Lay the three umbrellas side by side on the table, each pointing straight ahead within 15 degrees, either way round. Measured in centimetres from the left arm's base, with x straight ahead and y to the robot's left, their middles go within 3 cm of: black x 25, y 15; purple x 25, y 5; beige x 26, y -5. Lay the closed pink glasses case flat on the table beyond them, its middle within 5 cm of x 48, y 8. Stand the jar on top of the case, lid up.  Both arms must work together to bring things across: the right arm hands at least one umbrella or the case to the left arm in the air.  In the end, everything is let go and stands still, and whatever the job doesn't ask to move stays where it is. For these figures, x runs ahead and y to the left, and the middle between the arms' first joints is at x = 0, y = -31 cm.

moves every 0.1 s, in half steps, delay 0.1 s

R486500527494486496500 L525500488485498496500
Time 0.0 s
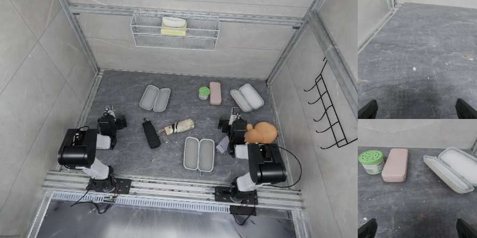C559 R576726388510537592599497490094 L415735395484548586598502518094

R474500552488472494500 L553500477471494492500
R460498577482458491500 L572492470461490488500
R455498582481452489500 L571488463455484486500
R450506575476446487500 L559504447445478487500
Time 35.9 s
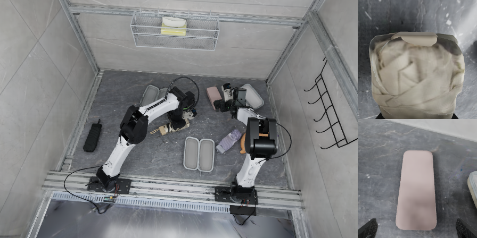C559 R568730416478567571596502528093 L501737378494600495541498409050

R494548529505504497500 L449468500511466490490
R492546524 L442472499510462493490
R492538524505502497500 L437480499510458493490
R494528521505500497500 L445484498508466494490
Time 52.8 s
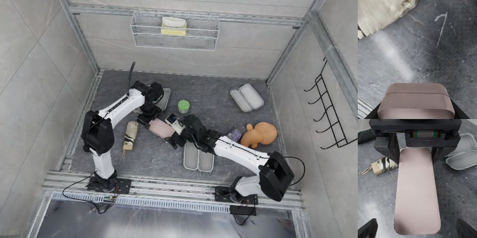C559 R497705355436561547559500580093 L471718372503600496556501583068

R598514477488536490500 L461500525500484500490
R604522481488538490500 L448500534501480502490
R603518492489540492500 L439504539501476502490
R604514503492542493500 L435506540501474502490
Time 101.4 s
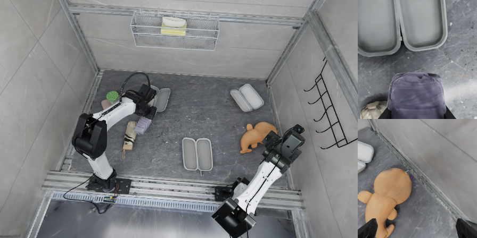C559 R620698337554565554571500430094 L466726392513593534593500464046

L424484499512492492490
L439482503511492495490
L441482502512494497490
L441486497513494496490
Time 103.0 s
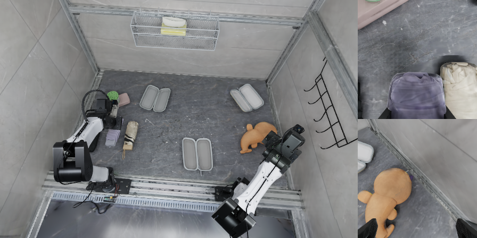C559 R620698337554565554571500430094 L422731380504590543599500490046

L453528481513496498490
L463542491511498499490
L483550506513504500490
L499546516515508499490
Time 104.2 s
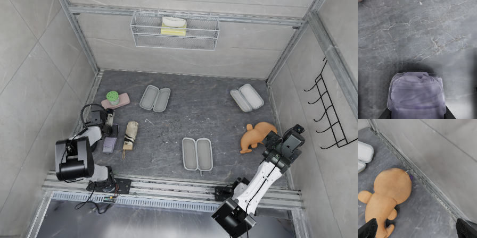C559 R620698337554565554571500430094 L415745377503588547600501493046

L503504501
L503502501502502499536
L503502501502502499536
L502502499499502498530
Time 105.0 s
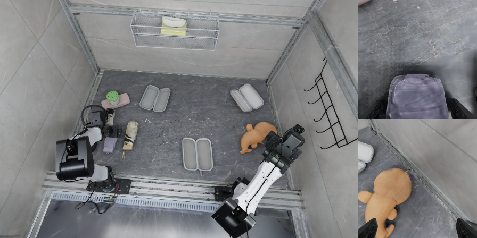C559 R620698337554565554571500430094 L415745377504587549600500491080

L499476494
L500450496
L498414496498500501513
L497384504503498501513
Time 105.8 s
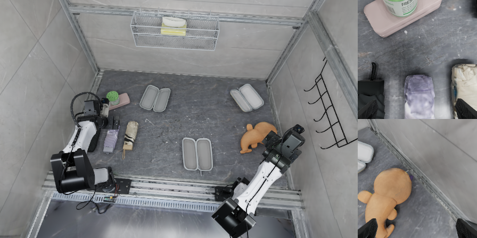C559 R620698337554565554571500430094 L415725380504586551600501491093

L503496479493500499500
L501494488
L500490496
L499488498
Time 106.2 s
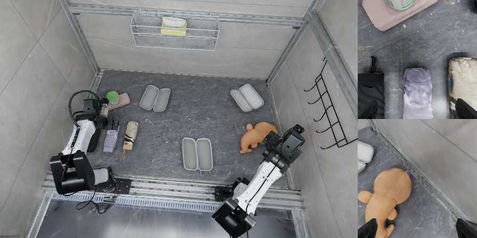C559 R620698337554565554571500430094 L415723377504588547600500491093

L498488501
L499490503
L499492503
L500494504
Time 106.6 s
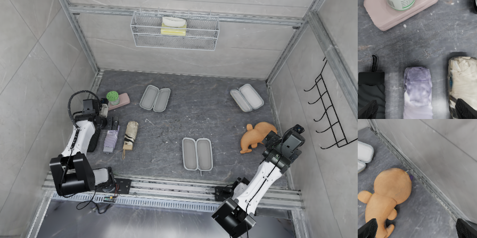C559 R620698337554565554571500430094 L415722376504588547600500491093

L500494504
L500496504
hold
hold
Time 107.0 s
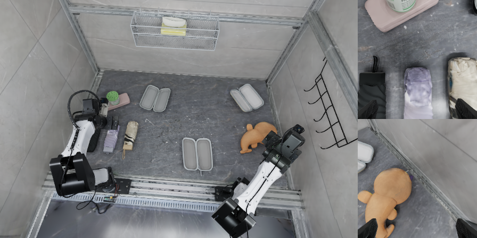C559 R620698337554565554571500430094 L415722377504588548600500491093

hold
hold
hold
hold
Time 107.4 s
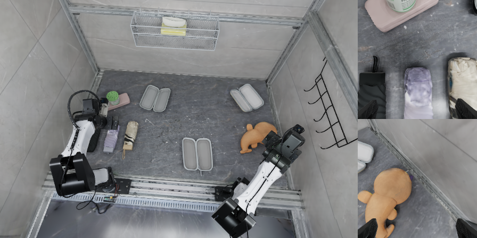C559 R620698337554565554571500430094 L415722377504588548600500491093

hold
hold
hold
hold
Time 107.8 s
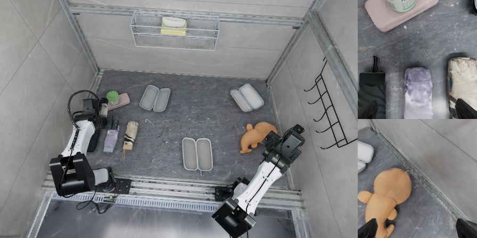C559 R620698337554565554571500430094 L415722377504588548600500491093

hold
hold
hold
hold
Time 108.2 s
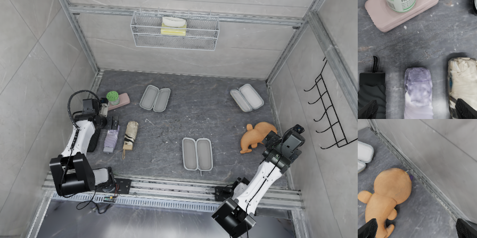C559 R620698337554565554571500430094 L415722377504588548600500491093

done
